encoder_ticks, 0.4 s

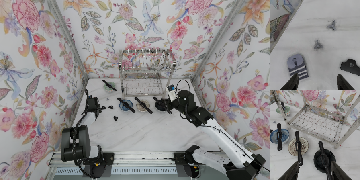R joints 30 62 62 -31 4 -1, 308 -140 280, 78 36 -51, 45 -89 6, 53. L joints 8 82 40 -10 -16 -9, 340 401 72, 55 36 -75, 42 -90 -12, 63. Camera -113 69 887, 62 -1 -78, 0 -100 1
2391,2750,2749,1700,2097,2038,53,2140,2976,2501,1935,1864,1946,63

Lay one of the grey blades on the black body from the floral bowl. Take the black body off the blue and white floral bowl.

2480,2825,2798,1701,2103,2065,52,2184,3053,2625,1776,1889,1882,62
